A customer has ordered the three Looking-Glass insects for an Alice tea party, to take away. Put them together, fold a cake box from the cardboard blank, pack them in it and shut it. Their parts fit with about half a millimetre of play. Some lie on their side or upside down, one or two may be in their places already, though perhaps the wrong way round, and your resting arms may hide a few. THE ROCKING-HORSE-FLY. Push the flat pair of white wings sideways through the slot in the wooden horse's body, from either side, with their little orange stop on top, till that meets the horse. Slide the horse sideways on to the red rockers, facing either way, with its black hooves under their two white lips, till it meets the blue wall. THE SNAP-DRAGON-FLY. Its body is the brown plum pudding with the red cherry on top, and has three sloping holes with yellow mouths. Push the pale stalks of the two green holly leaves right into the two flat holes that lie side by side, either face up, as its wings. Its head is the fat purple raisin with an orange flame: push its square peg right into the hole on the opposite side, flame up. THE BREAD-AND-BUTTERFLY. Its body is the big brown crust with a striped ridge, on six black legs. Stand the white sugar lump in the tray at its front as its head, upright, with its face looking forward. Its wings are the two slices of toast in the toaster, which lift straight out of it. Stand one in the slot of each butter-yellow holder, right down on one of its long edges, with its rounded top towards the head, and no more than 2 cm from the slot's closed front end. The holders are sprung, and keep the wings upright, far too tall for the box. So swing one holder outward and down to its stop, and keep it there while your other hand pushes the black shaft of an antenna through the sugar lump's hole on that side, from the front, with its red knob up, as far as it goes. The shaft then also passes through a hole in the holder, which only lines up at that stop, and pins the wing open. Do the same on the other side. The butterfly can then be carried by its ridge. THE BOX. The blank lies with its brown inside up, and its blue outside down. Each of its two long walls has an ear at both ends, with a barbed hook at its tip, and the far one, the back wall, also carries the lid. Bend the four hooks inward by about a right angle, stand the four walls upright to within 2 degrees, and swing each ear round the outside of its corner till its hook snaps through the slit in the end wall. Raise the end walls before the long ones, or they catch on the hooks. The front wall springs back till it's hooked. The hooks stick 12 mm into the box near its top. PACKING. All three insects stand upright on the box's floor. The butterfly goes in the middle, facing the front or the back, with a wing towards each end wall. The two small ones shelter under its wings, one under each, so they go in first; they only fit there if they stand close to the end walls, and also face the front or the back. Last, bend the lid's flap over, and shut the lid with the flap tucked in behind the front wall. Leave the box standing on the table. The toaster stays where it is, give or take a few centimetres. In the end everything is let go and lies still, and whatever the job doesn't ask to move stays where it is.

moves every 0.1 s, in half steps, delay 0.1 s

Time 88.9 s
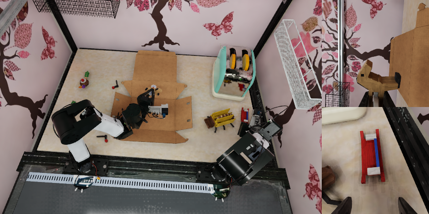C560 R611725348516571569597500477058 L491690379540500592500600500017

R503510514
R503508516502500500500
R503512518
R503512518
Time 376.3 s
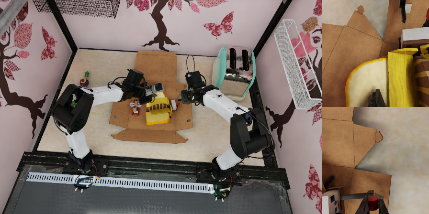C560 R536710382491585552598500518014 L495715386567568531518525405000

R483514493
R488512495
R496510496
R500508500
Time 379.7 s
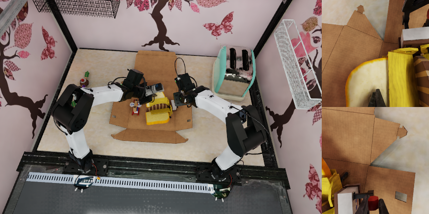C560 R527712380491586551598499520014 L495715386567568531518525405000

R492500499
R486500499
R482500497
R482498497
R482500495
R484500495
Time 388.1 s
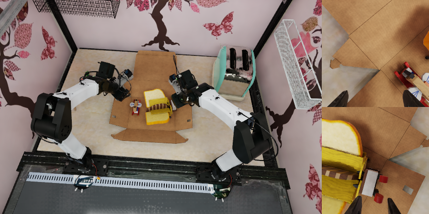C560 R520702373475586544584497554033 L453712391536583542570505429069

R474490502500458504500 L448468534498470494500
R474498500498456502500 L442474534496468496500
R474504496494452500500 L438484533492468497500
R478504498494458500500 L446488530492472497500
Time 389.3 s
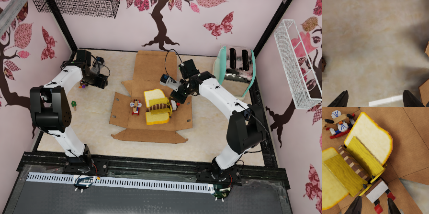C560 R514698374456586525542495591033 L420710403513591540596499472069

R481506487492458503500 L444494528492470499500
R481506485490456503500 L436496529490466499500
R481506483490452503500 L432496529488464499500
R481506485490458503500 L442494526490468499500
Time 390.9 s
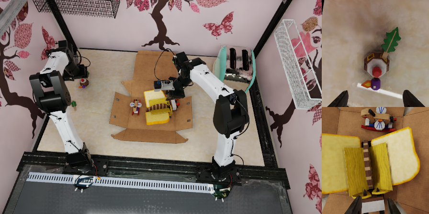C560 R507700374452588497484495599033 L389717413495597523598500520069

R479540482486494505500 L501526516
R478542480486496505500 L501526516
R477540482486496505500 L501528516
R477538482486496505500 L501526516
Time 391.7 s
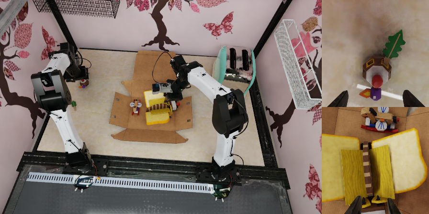C560 R505704374452588497483494598033 L389721414495597524598500520069

R487522483484498505500 L503510510
R487522483484498505500 L503510508
R487520483484498505500 L503508508
R487520483484498505500 L504508506
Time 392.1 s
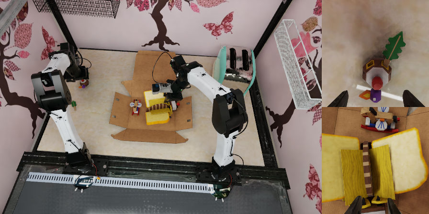C560 R505705374452588497483494598033 L388721415495597524598500520069

R487520483484498505500 L504508506
R487522483484498505500 L504508506
R487520483484498503500 L502506506
R489518485486498503500 L502506506
R491512485490498503500 L504506506
R491510485490498503500 L504506506
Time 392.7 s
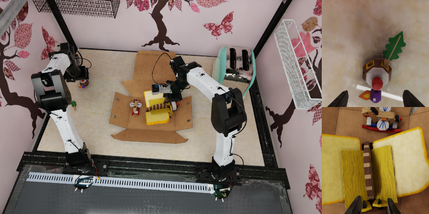C560 R505706373452587495483496598033 L388721415495597524598500520069

R491510485490498503500 L504506506
R491510485490498503500 L504506506
R491508487490498503500 L504506506
R491510485490498503500 L504506506
R493510486490500503500 L504506504
R495508488492500503500 L502502502
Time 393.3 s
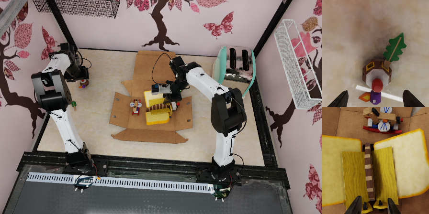C560 R504706373451587494482497598033 L388722415495597525598500521069

R497508488492500501500
R497510488492500501500
R497510488492500501500 L504500502
R497510490492500501500 L504500502
R497510490492500501500
R497510490492500501500
R497510490492500501500
R497510490492500501500
R497508490494498500500
R499506490
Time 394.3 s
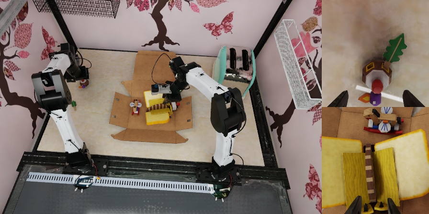C560 R504707373451587493483498598033 L388722415495597525598500521069

R499502492
R500502494
R500502494
R500502496
R500502496
R500502496
R500502496
R500502496
R500502496
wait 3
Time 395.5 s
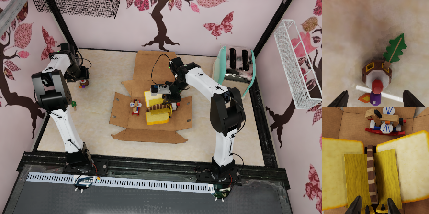C560 R503707372450586491482499598033 L388722415495597525598500521069

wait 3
R494512498
R488522497498500500500
R484530497
R480528504
R483522507502504504500
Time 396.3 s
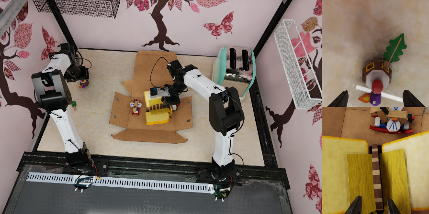C560 R502711370452587488481503598033 L388722415495597525598500521069

R487510511504504504500
R487508513504504504500
R487508513502504504500
R485512509
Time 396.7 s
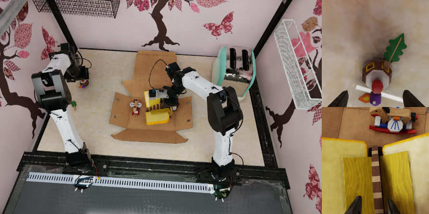C560 R501714370451586488481502598033 L388722415495597525598500521069

R486514507
R488510507
R490504507
R493500509
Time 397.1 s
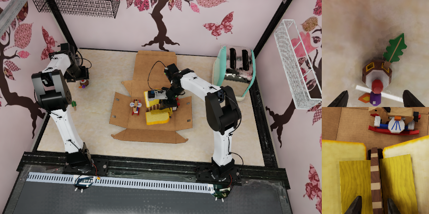C560 R499716369451586488481503598033 L388722415495597525598500521069

R495500508
R495500508
R497498508
R496498506
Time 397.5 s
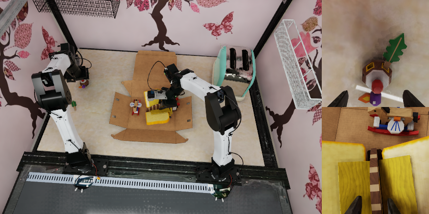C560 R499716369451586488481503598033 L388722415495597525598500521069

R496498506
R496498506
R497498508
R497498508
R496498506
R496498506
R496498506
R496498504
R496498506
R496498506
R495498510504502504500
R495496508
R495498508
R498496506
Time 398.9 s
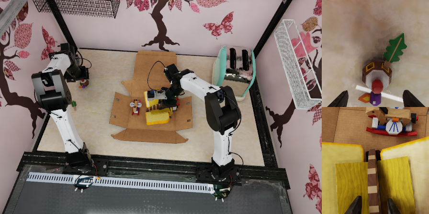C560 R499716370450586489482502598033 L388722415495597525598500521069

R500496504500502500500
R500496502
R500496502
R500494504
R500496504
R500496502
R500494504
R500494504
R500494504
R500494504
R500494504
R498494504
R498494504
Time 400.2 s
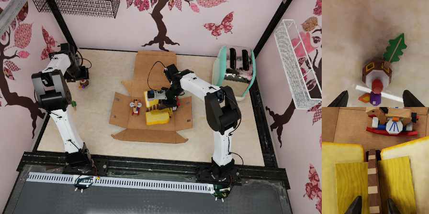C560 R499717370450586489482502598033 L388722415495597525598500521069

R498494506
R499492508504500502500
R497490510
R497492510
R497492508
R498494506
R500496504
R498496504
R498496504
R498496504
R500496504
R500496504
R500496504
R498496504
R500496504
R498496504
R498496504
R500496504
R498496504
R498496504
R500496504502500500492
R500496504502500500492
R500496504502500500484
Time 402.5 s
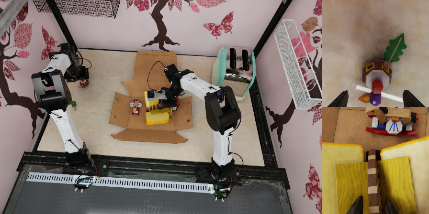C560 R499717370450586489482502598028 L388722415495597525598500521069

R500496504502500500484
R498496504502500500487
R500496504502500500491
R500496502500500500492
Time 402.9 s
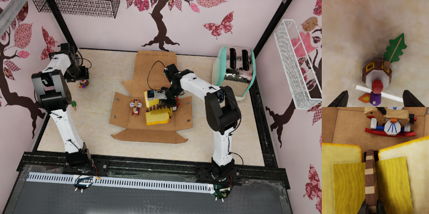C560 R498716370449586490482501598010 L388722415495597525598500521069

R502496500500500500495
R502496500500500500495
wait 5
R502466500
R502434498
R500404500
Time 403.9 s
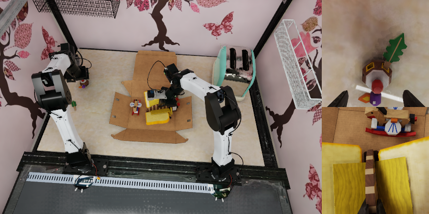C560 R499715370450586488482503598009 L388722415495597525598500521069

R498384504506500504492
R498408502506500504492
R502440496
R504464494
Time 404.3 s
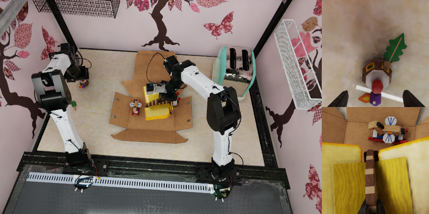C560 R498705371451586488482504598009 L388722415495597525598500521069

R502468498506500504492
R498466504508500505492
R497466508511500507492
R495468508511500507492
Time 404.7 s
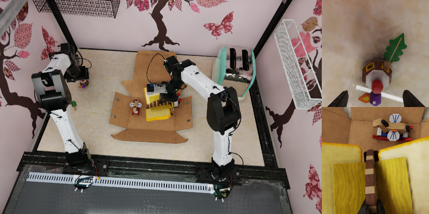C560 R499704369452587485483507598009 L388722415495597525598500521069

R495468508511500507492
R495468508511500507492
R495468508511500507492
R495468508511500507492
R495468508511500507492
R495468508511500507492
R495472508510500505492
R495480508508500505492
R495492508
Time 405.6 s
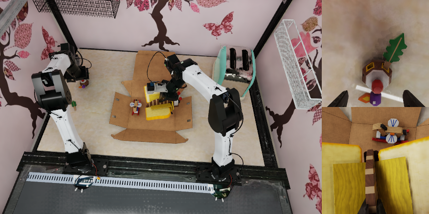C560 R499701369451586488482504598009 L388722415495597525598500521069

R496498506
R496500506
R496500506
R496500506
R496500504
R496500504
R496500504
R496502504
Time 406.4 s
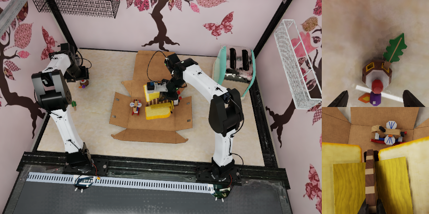C560 R499700370450586489482502598009 L388722415495597525598500521069

R498502504
R498500504
R498500504
R496500502
R496500502
R496502502
R498502504
R498500504
R526494500500516500492
R556488496500532500492
R556490494500530500492
R568494497500538500492
R570504501500542500492
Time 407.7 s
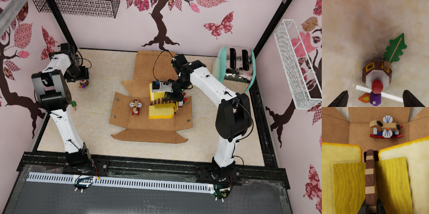C560 R505696368448585496493501600009 L388722415495597525598500521069

R556518498496536498492
R564514501496540498492
R567512505500544500492
R554514504498536500492
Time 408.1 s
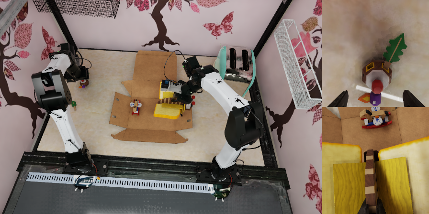C560 R515696366448585505512501599009 L388722415495597525598500521069

R566514503500540498492
R569514507500542498492
R556520502498534498492
R566518503498540498492
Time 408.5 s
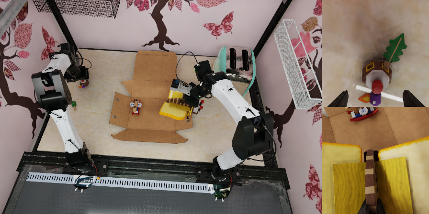C560 R526695365450585515531501595009 L388722415495597525598500521069

R571516505500544500492
R558520502498536498492
R569518505500540498492
R573518507500542498492
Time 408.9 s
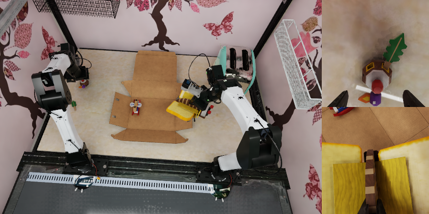C560 R536695364454585525549501587009 L388722415495597525598500521069

R558522504498534498492
R569522505500538498492
R573522505500542498492
R560524501498534498492
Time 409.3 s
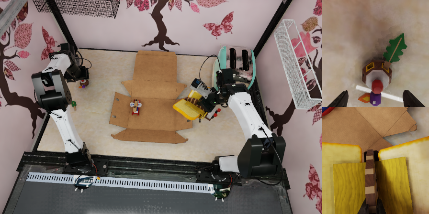C560 R546695363459585533564501577009 L388722415495597525598500521069

R571520505500540498492
R575520504500542498492
R560524501500534498492
R571522505500538498492
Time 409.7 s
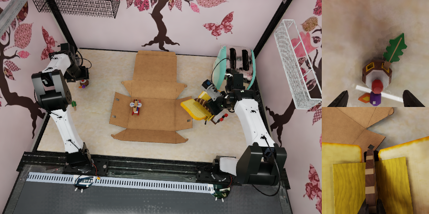C560 R556696361466585540578502563009 L388722415495597525598500521069

R577524504500542498492
R565522507500534498492
R573522505502538498492
R577522506502542498492
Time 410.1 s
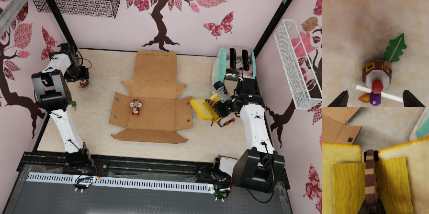C560 R566697360474585545588502547009 L388722415495597525598500521069

R565522505502534498492
R575522504502538498492
R581524506502542498492
R569522507502536498492
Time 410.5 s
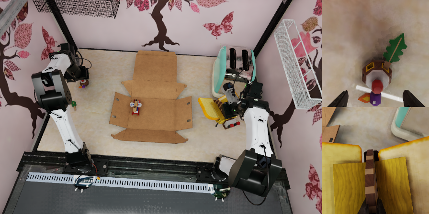C560 R576699358482585549595502530009 L388722415495597525598500521069

R575526506502538496492
R577526506502538496492
R571526505502536496492
R569532505502534496492
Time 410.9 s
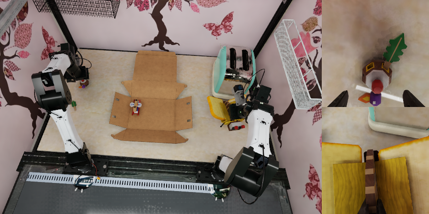C560 R586700357491585552599503512009 L388722415495597525598500521069

R557536508502528496492
R553538508502524496492
R549534510502520496492
R537534513502514496492
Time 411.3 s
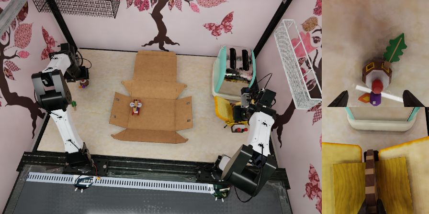C560 R592703356498585553600503499009 L388722415495597525598500521069

R529536514502510496492
R523538512500508496492
R521538510500508496492
R521536510500506496492
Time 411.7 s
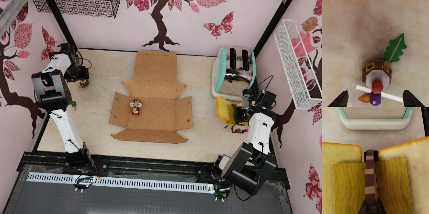C560 R594706356500585553600503496009 L388722415495597525598500521069

R521536510500506494492
R521532512500506496492
R521528510500506496492
R519524511500506496492
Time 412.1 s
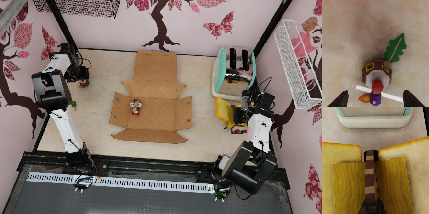C560 R594708356500585553600503496009 L388722415495597525598500521069

R519522509500506496492
R517522509500506496492
R517520507500504496492
R517520507498504496492
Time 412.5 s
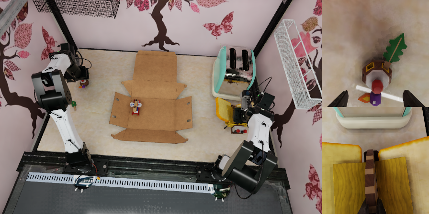C560 R594709356500585553600502496009 L388722415495597525598500521069

R517520507498504496492
R517520507498504496492
R517520507498504496492
R517520507498504496492
R517520507498504496492
R514518505500504496492
R512510503
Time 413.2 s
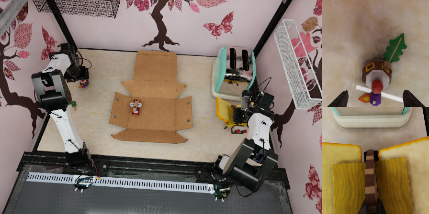C560 R595710357501585552600502495009 L388722415495597525598500521069

R508502503
R506500506
R502500504
hold
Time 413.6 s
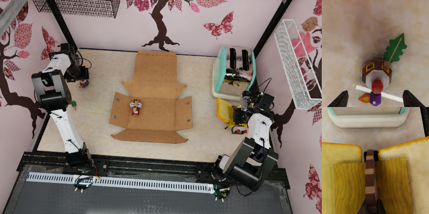C560 R596711357502585553600501494009 L388722415495597525598500521069

hold
hold
R502510502
R502518500
R500524500
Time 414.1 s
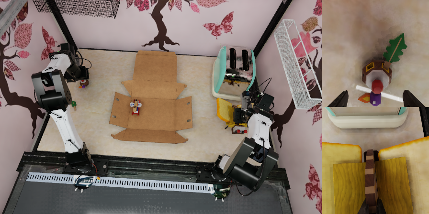C560 R596712357503585553600500494009 L388722415495597525598500521069

R500524500
R502518502
R504516504
R504516506
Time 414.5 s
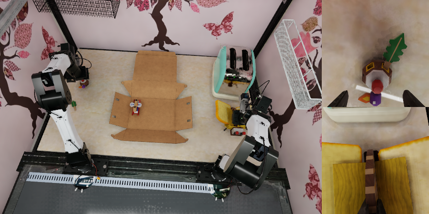C560 R596715357502585552600501494009 L388722415495597525598500521069

R504516504
R502512504
R502508502
R500508500
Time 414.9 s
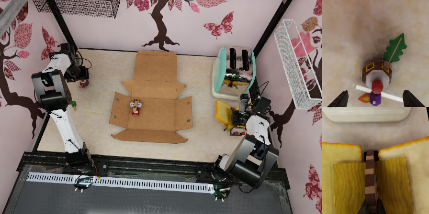C560 R596717357503585553600500494009 L388722415495597525598500521069

R500508498
R500508500
R500508498
R500508498
R500508498
R500508498
R500508498
R500508498
R500508498
R500508498
R498508498
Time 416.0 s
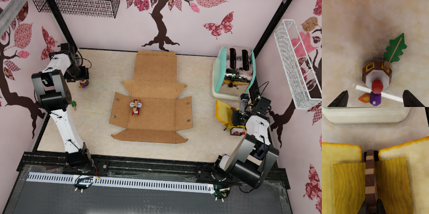C560 R597717357503584554600500493009 L388722415495597525598500521069

R498508498
R498510498496500500492
R496514496
R496514496
R498514496
R498510496
R500508496
R498508496
R498508496
R498508496
R498508496
R498508496
R498508496
R498508496
R498508496
R498508496
R500508496
R500508496
R500508496
R498508496
R498508496498500500522
R498508496498500500522
R498506496496500502517
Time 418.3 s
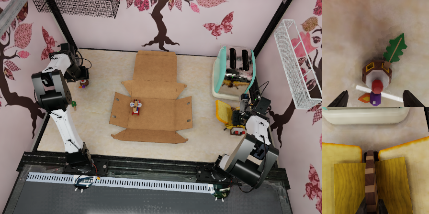C560 R597717358504584554600500493021 L388722415495597525598500521069

R495502492
R495502490494500502500
R493500490
R493500490
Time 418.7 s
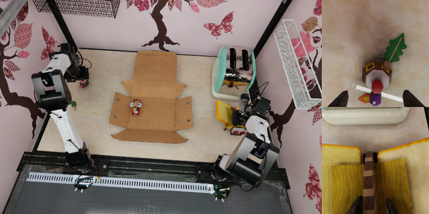C560 R597718358504584555600500493030 L388722415495597525598500521069

R493500490
R493500490
R493500488
R493500488
R495500488494500502500
R493500488494500502500
R493500488494500502500
R493500488494500502500
R493500488494500502500
R493500488494500502500
R493500490
R495500492
R498496496
R500494498
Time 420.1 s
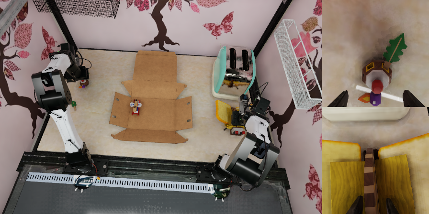C560 R597719357503585553600501493030 L388722415495597525598500521069

R500494498
R500494500
R500494500
R500494500
R500494500
R500494500
R500494500
R500494500
R502494500
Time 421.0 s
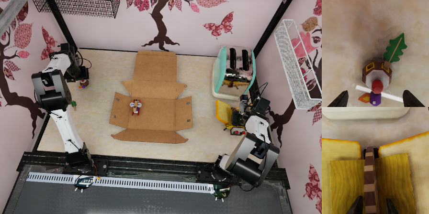C560 R597719357503585552600501493030 L388722415495597525598500521069

R501476490
R501460482
R498446474
R498444468
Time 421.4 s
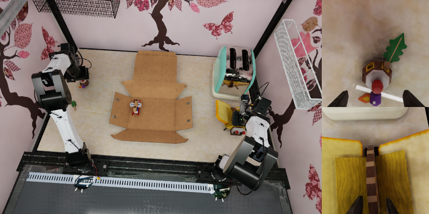C560 R597715355504585553600500492030 L388722415495597525598500521069

R494468474
R491490483496496504500
R489504491496496506500
R492504497498496506500
